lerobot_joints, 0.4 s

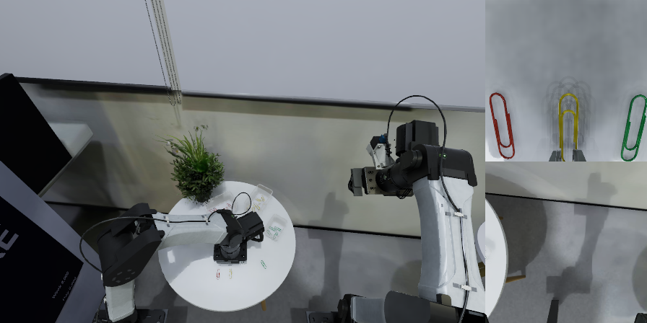R joints -12 76 98 -84 -6 -11, 270 -352 312, 49 -1 -87, 0 -100 1, 92. L joints -59 109 70 -50 -4 -60, 185 24 19, 7 1 -100, 1 -100 -1, 9. Camera -123 -11 806, 70 0 -72, 1 -100 1
{"right_j1.pos": -12.4, "right_j2.pos": 75.7, "right_j3.pos": 98.2, "right_j4.pos": -83.8, "right_j5.pos": -5.5, "right_j6.pos": -11.0, "right_grip.pos": 100, "left_j1.pos": -59.2, "left_j2.pos": 108.8, "left_j3.pos": 69.9, "left_j4.pos": -49.6, "left_j5.pos": -4.0, "left_j6.pos": -59.5, "left_grip.pos": 10}

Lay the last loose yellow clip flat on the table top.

{"right_j1.pos": -12.4, "right_j2.pos": 75.7, "right_j3.pos": 98.2, "right_j4.pos": -83.8, "right_j5.pos": -5.5, "right_j6.pos": -11.0, "right_grip.pos": 100, "left_j1.pos": -59.2, "left_j2.pos": 108.9, "left_j3.pos": 69.8, "left_j4.pos": -49.6, "left_j5.pos": -3.8, "left_j6.pos": -59.3, "left_grip.pos": 7}
